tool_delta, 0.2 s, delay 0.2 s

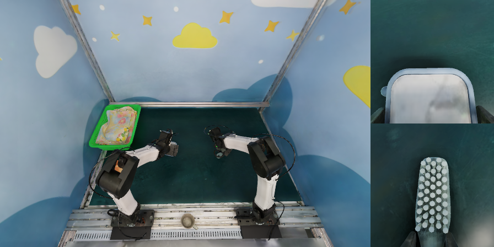R 271 861 501, 37 85 37, 72 -1 -70, 29. L -91 827 492, 15 80 58, 97 0 -25, 88. Camera 877, 1 77 64, 100 -1 0

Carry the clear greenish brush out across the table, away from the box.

R499501501500499500526 L498499501501500501507
